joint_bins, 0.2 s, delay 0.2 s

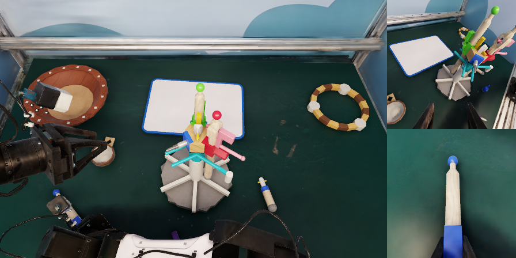R joints 80 138 99 -12 25 27, 175 265 16, 51 49 -70, 69 -72 -1, 18. L joints 1 56 52 -35 49 10, 268 186 255, 52 -74 -43, -67 -67 33, 42. Camera 4 10 703, 54 -1 -84, -1 -100 1

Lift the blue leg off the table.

130 105 97 139 129 129 0 128 128 128 128 128 128 112
